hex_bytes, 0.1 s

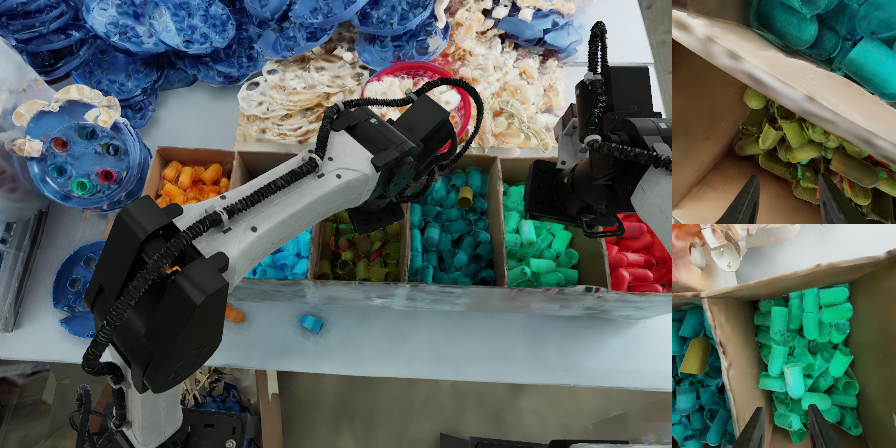R 253 598 254, -3 98 22, 98 7 -19, 31. L 10 644 288, -9 96 26, 35 27 -89, 41. Camera 777, -4 93 37, 100 4 0

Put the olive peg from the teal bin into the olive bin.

80F7DA7E67E281A81CACD7AF84877483480388C8C8
